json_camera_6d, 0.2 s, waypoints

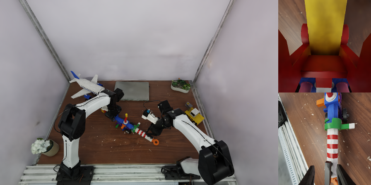R 58 232 796, -63 52 58, 45 -37 81, 38. L -172 174 933, -2 63 77, 53 -65 55, 52. Camera 896, 1 -63 -78
{"right": {"position": [0.058, 0.232, 0.796], "rotation": [-0.638, -0.770, -0.004, 0.446, -0.374, 0.813], "gripper": 0.038}, "left": {"position": [-0.172, 0.174, 0.933], "rotation": [-0.851, -0.417, 0.320, 0.525, -0.653, 0.546], "gripper": 0.052}}

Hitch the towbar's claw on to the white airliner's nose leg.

{"right": {"position": [0.041, 0.227, 0.810], "rotation": [-0.624, -0.776, 0.093, 0.374, -0.193, 0.907], "gripper": 0.045}, "left": {"position": [-0.172, 0.174, 0.933], "rotation": [-0.850, -0.418, 0.320, 0.526, -0.653, 0.545], "gripper": 0.038}}
